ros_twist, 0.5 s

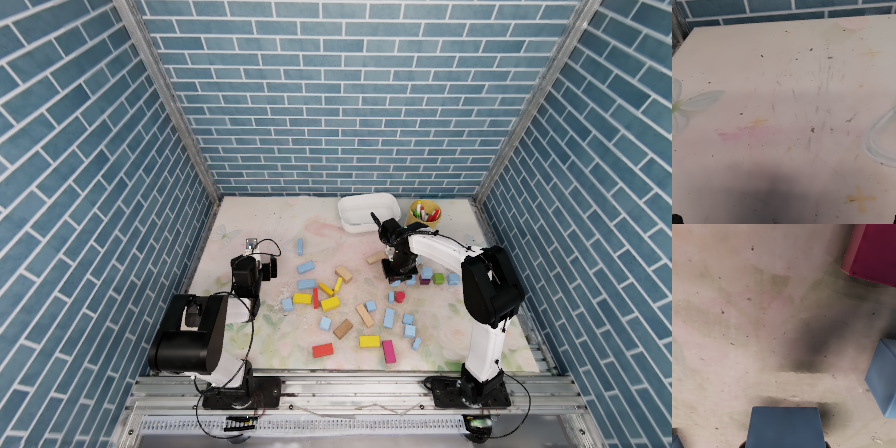R 319 -142 57, -1 0 -100, 13 -99 0, 29. L 381 320 97, 91 13 -40, 9 -99 -11, 94. Camera -122 62 884, 64 -1 -77, 0 -100 1

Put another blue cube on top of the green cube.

right_twist: {linear: {x: 0.003, y: -0.078, z: 0.037}, angular: {x: 0.00, y: -0.03, z: 0.73}}
right_gripper: {position: 0.016}
left_twist: {linear: {x: 0.000, y: 0.000, z: 0.000}, angular: {x: 0.00, y: 0.00, z: 0.00}}
left_gripper: {position: 0.094}
